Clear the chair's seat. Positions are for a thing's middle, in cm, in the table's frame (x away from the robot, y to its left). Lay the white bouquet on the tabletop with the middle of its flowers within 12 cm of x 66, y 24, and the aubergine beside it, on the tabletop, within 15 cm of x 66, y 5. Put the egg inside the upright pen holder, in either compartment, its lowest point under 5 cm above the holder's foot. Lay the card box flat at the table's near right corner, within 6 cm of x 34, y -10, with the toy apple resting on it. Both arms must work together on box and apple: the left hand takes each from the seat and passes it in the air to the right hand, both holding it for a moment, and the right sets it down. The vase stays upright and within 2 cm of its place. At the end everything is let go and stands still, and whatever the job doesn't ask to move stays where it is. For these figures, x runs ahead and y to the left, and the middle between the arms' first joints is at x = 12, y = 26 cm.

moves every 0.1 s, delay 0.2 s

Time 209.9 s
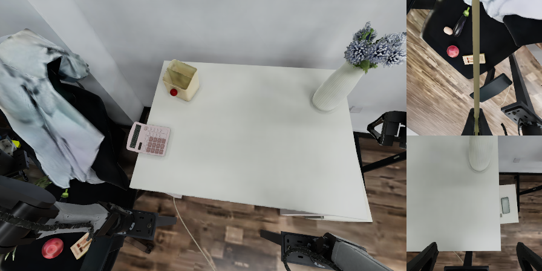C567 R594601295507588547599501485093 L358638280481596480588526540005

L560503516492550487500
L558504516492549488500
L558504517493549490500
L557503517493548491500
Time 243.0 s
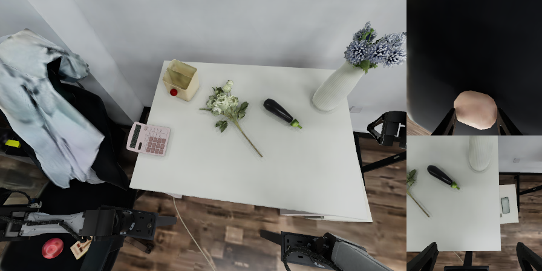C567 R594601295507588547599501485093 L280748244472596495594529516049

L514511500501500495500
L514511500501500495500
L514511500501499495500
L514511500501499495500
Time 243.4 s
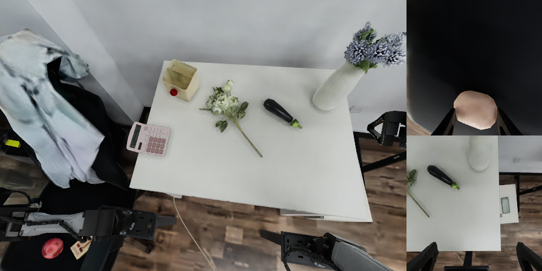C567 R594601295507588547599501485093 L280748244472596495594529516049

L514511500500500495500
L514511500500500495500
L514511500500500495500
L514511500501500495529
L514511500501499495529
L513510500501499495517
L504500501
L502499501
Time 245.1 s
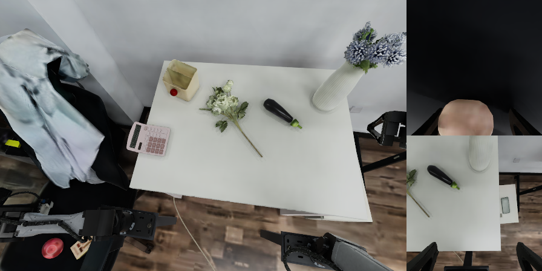C567 R594601295507588547599501485093 L298750244489599495598512517077

L460433502500500516500
L465445502500500514500
L470460502500500512500
L473468502500500511500
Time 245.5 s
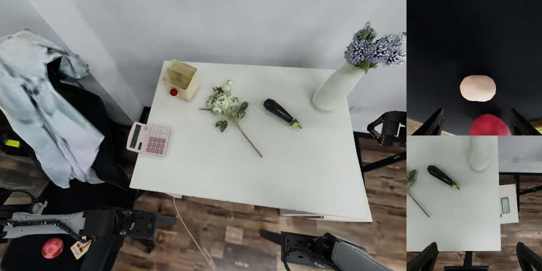C567 R594601295507588547599501485093 L297737244486599495598515517077

L470469502500500511500
L468468502500500512500
L467467502500500513500
L467467502500500512500
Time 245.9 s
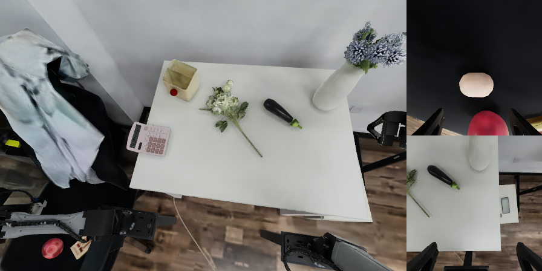C567 R594601295507588547599501485093 L298737244487599495598514517077

L469469501500500511500
L475476501500499509500
L484486501500500506500
L492495501
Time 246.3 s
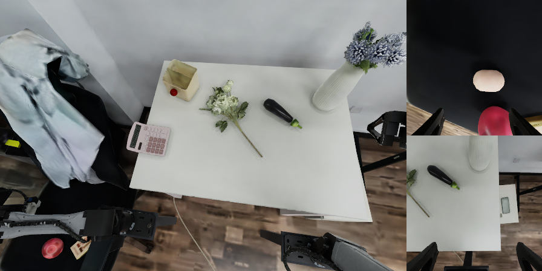C567 R594601295507588547599501485093 L291730244478597495596523517077

hold
hold
L501502501
L502502501
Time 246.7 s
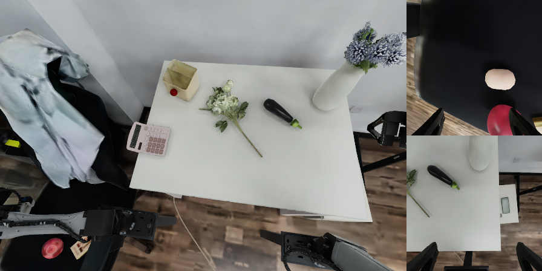C567 R594601295507588547599501485093 L289729244476597495595525517077

L502503501
L503503501
L502503501
L502503501
L502502501
L502502501
L502502500
L502502500
L502502500
L502502500
L502502500
L506506499502499497500
L509510499503498495500
L517519499507497491500
L526531498510495487500
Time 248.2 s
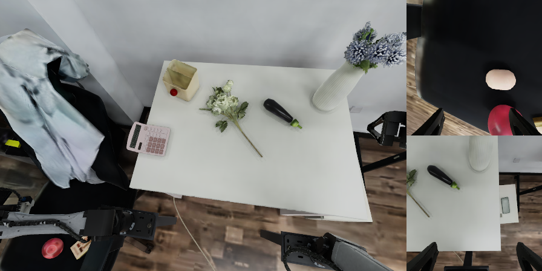C567 R594601295507588547599501485093 L289728244476597496596524517077

L530547500510494485500
L530557499509494485500
L524555500506495488500
L517548502505497492500
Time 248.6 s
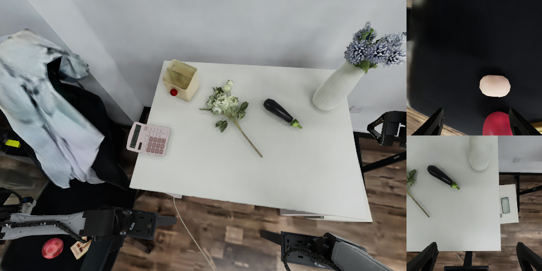C567 R594601295507588547599501485093 L292739245486599503597514521077

L512535502503497495495
L508526501502497497495
L508517500502498497494
L508513499502498497494
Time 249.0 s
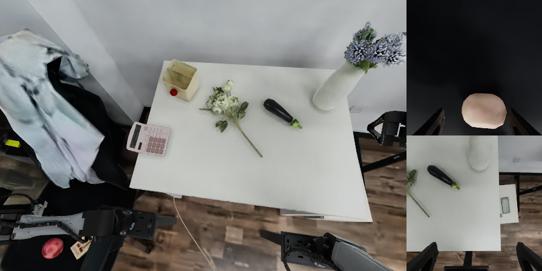C567 R594601295507588547599501485093 L294747245489599505597510522073

L510511499501498497494
L511511499501498497494
L512512499501498496494
L512512498501498496494
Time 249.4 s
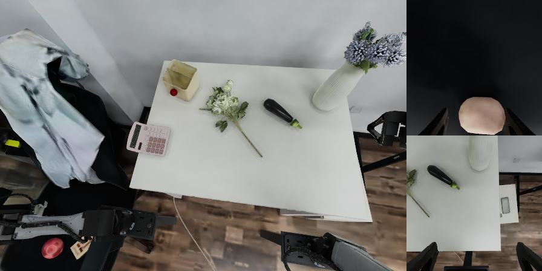C567 R594601295507588547599501485093 L293748246488599505597511522065

L511511499501498497494
L508508499501498498494
L504503499501499499494
L503502499501499499494
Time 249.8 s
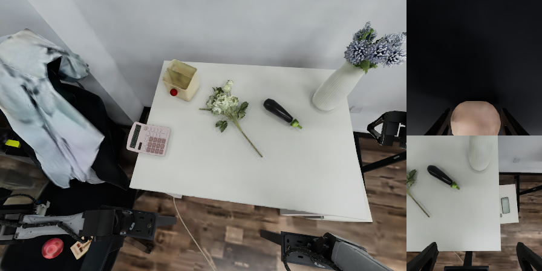C567 R594601295507588547599501485093 L295750246490599505597508523057

L503502500500500499494
L503502500500500499495
L502501500500500499495
L502501500500500499507
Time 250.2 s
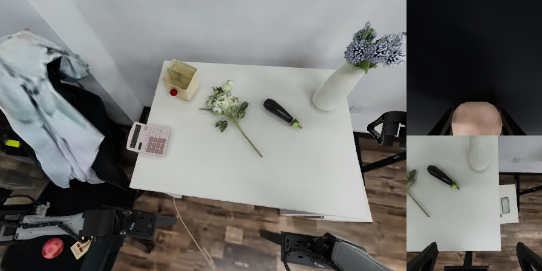C567 R594601295507588547599501485093 L295750245490599506597508524054

hold
hold
hold
hold
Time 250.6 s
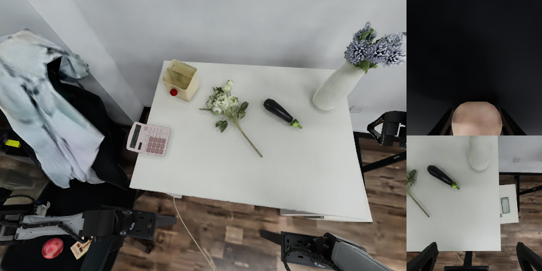C567 R594601295507588547599501485093 L296751245491599506597507524054

hold
L499493500
L499485500
L499467500
L497449500
L497432502500500500500
L494421504501500501500
L510417509502500497500
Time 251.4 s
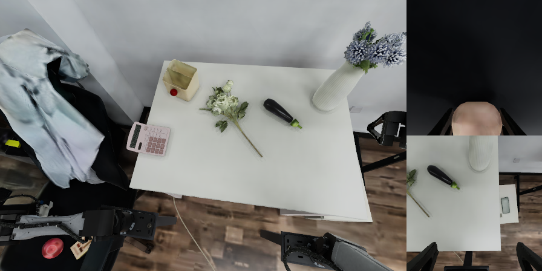C567 R594601295507588547599501485093 L302746246498600506597501524054

L530420514504499491500
L550427518504499486500
L558432521505499483500
L563434525505500482500
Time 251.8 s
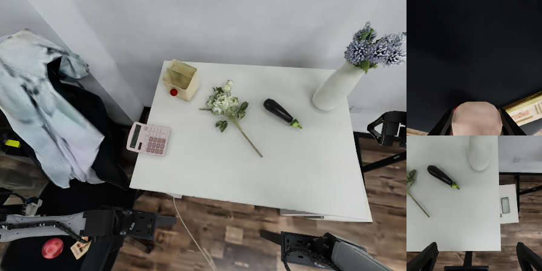C567 R594601295507588547599501485093 L310725247506599509596492526054

L563434527505500483500
L564433528504500484500
L565433529504501484500
L564434530504501485500
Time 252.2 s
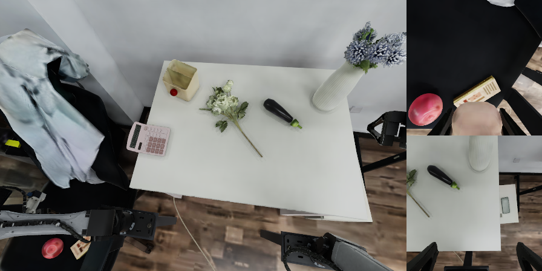C567 R594601295507588547599501485093 L331709254526596513592472526054

L565435532504502486500
L567436533503503487500
L568436535503504488500
L567438537503506490500
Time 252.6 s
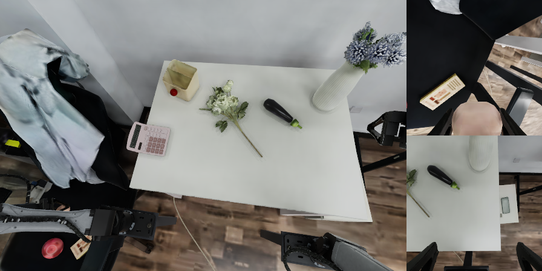C567 R594601295507588547599501485093 L353690264541590514587457522054

L567439538504507492500
L567442540504509495500
L568444541504510497500
L567447543506513499500
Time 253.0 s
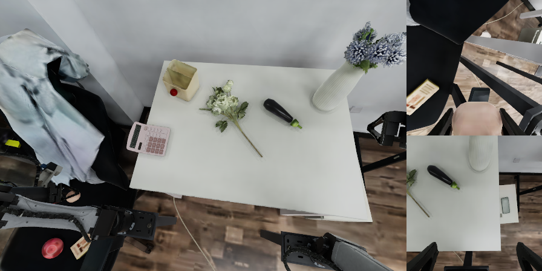C567 R594601295507588547599501485093 L370675275547587513586451513054

L567450543507515501500
L565453543508517502500
L564454543508518504500
L560456545509518505500
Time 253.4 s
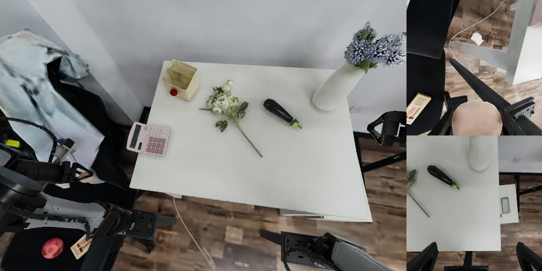C567 R594601295507588547599501485093 L390661291546588509589455491054

L555455548510518506500
L548455554511516508500
L545456558511515508500
L544461561510512509500
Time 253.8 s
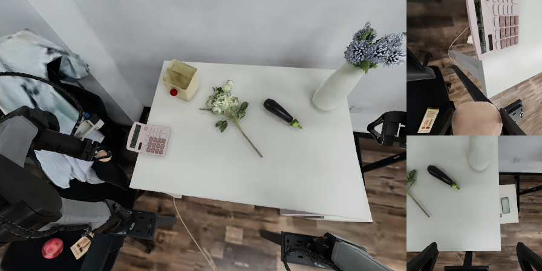C567 R594601295507588547599501485093 L408650307542591504586462465054

L542468563508510509500
L540477564507506510500
L538482566508504511500
L538487568509501511500
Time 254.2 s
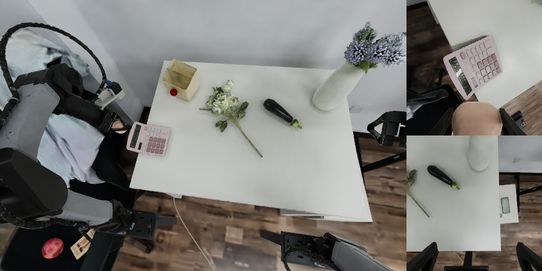C567 R594601295507588547599501485093 L424640328536593507581473448054

L539490569510500511500
L540495570511497511500
L541498571513496510500
L541501569515493509500
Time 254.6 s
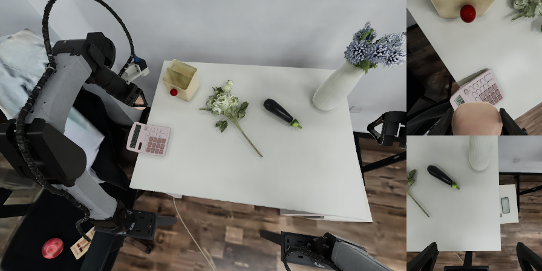C567 R594601295507588547599501485093 L439639349528596510580482442054

L540503568516491508500
L534503561516490506500
L528502557516489504500
L518498544514490502500
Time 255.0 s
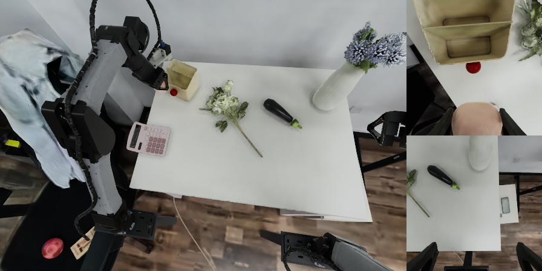C567 R594601295507588547599501485093 L455645369520596520583494445054

L512494537513491501500
L506489526511494501500
L504486519510496501500
L503486514509498501500
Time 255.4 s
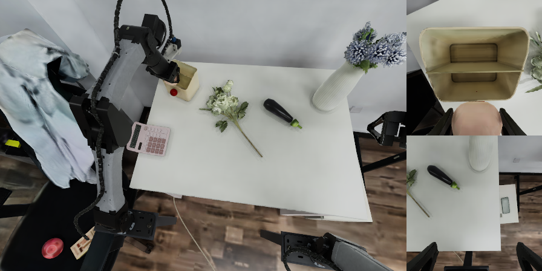C567 R594601295507588547599501485093 L459648377517595526587498451054

L503486512508499501500
L503486512508500501500
L504486511508500501500
L503488510507500500500
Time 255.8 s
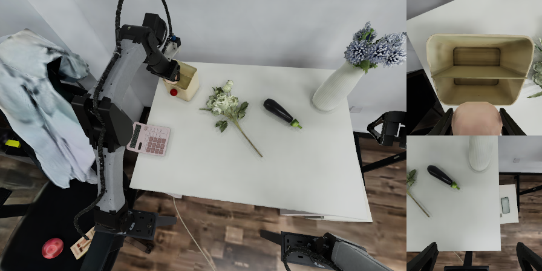C567 R594601295507588547599501485093 L459647378516595527588499453054

L502491507505500500500
L500493504503500500500
L500493502
L500494501
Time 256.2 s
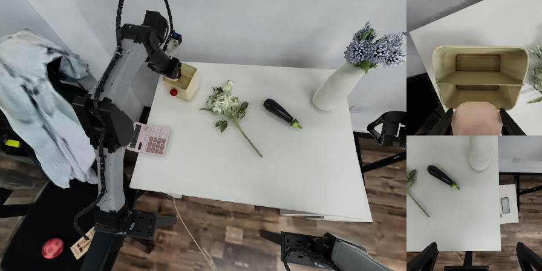C567 R594601295507588547599501485093 L460646380516593532588501452054

L500496500
L499500498
L499502497
L499501497
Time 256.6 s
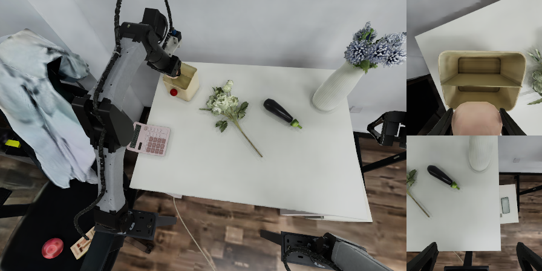C567 R594601295507588547599501485093 L460644381516593534588502452054

L499502498
L499502498
L499501498
L499501498
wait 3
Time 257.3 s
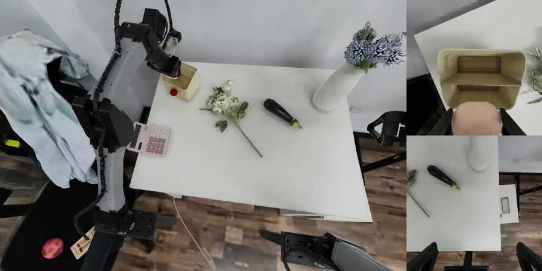C567 R594601295507588547599501485093 L460644380516593533588502452054

hold
L503499501502501500500
L507498502503502499500
L510501503502502499500
L513499504503503499500
L512507504501503500500
L509517505498502501500
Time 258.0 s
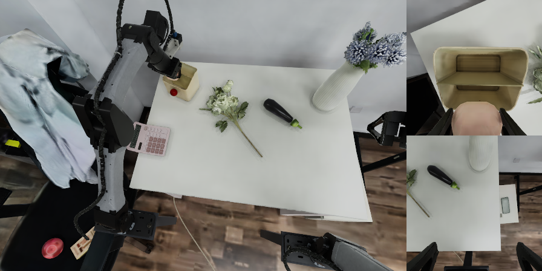C567 R594601295507588547599501485093 L461646380516593532588501452054

L506530506495502502500
L503543503492501503500
L501547498492501503500
L501541497494501502500
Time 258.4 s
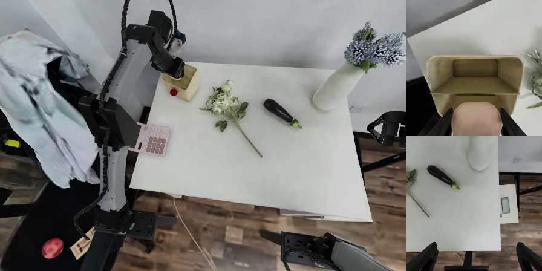C567 R594601295507588547599501485093 L463650382516594530587501451054

L502531499497501501500
L503521503
L503513504
L503509503
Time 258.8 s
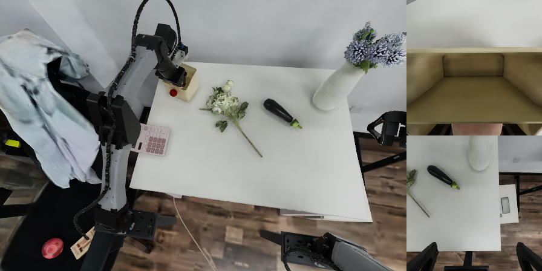C567 R594601295507588547599501485093 L462660380514596524587500451054

L503506503
L503505502
L503506501
L502506501
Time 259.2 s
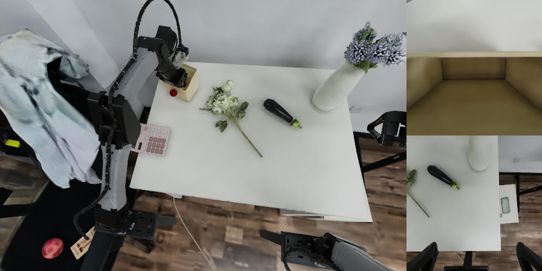C567 R594601295507588547599501485093 L462661380514596525587500451054

L502505500
L502503500
L502502500
hold
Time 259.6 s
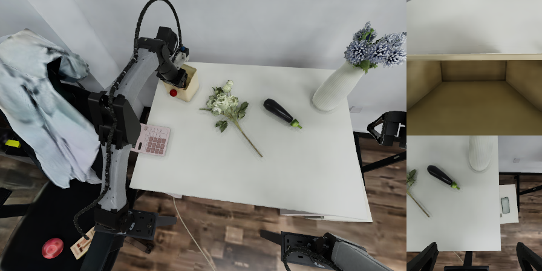C567 R594601295507588547599501485093 L463662380514596525587500450054

hold
hold
hold
hold
L499502500
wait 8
